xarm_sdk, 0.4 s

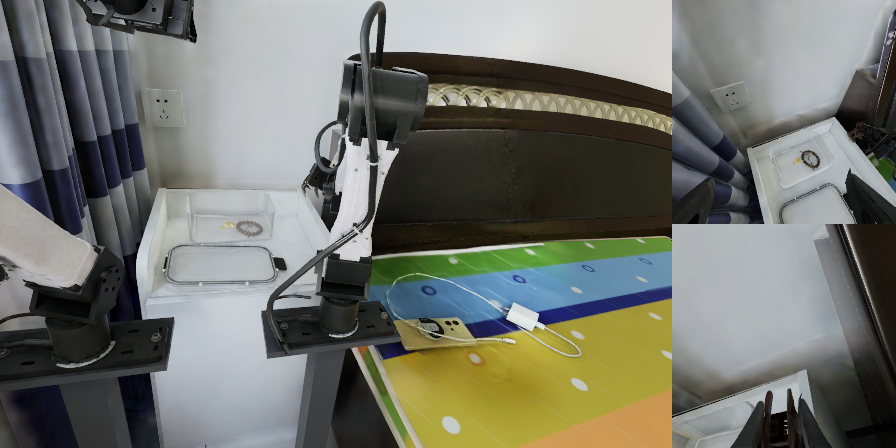R 360 -222 168, 99 9 -13, 2 -89 -45, 22. L 248 90 422, 85 -31 -43, -34 -94 0, 92. Camera -413 -2 431, 84 -31 -44, -28 -95 14
right.set_servo_cartesian([359.7, -221.6, 168.0, -106.1, -61.8, -70.3])
right.set_gripper_position(202)
left.set_servo_cartesian([248.4, 89.5, 422.2, -179.7, -64.8, -20.1])
left.set_gripper_position(850)

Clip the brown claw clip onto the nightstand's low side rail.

right.set_servo_cartesian([360.6, -225.0, 139.5, -107.5, -61.4, -69.1])
right.set_gripper_position(0)
left.set_servo_cartesian([248.5, 89.4, 422.2, -179.7, -64.8, -20.2])
